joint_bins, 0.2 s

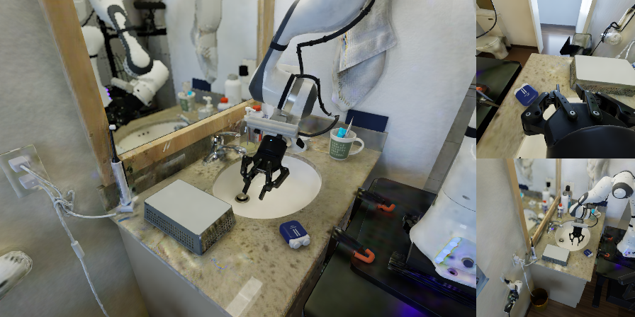R joints 4 25 -9 -135 67 116 19, 425 138 87, -11 80 -59, 99 15 2, 46. Camera 116 584 516, 54 -67 -51, -78 -63 -1

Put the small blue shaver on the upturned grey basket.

137 116 130 118 114 147 127 246
